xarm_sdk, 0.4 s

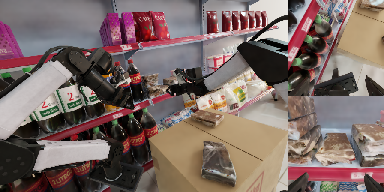R 470 112 614, 66 74 -17, 75 -67 0, 90. L 121 263 659, 55 -18 -82, -31 -95 0, 91. Camera -252 -8 827, 87 40 -30, 36 -92 -18
right.set_servo_cartesian([470.0, 112.4, 613.8, -178.8, -80.5, 47.0])
right.set_gripper_position(829)
left.set_servo_cartesian([120.8, 262.8, 659.0, 179.9, -35.1, -17.8])
left.set_gripper_position(846)

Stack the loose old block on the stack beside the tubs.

right.set_servo_cartesian([500.2, 147.1, 603.3, -179.2, -82.7, 47.4])
right.set_gripper_position(839)
left.set_servo_cartesian([120.7, 262.8, 658.9, 180.0, -35.1, -17.9])
left.set_gripper_position(850)
